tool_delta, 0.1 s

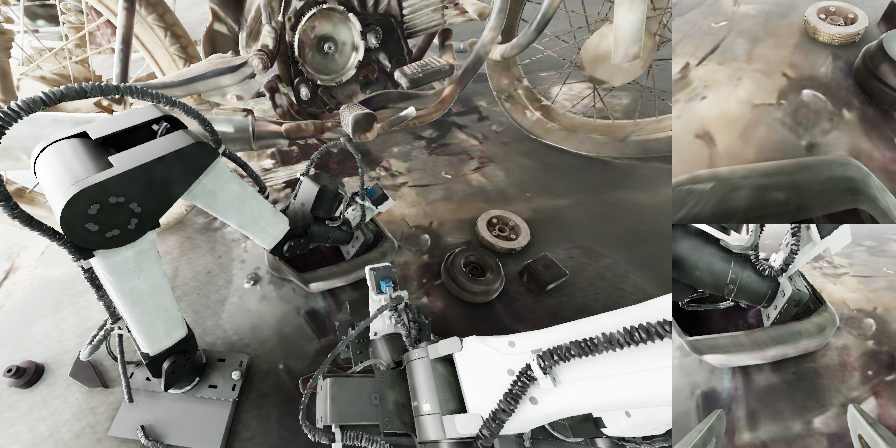R 36 449 183, -14 49 86, 99 0 16, 84. L 60 512 366, 78 56 29, 37 -3 -93, 0. Camera 550, -4 79 61, 100 5 0

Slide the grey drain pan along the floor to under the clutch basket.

R500500500500500500501 L546498526505511501500
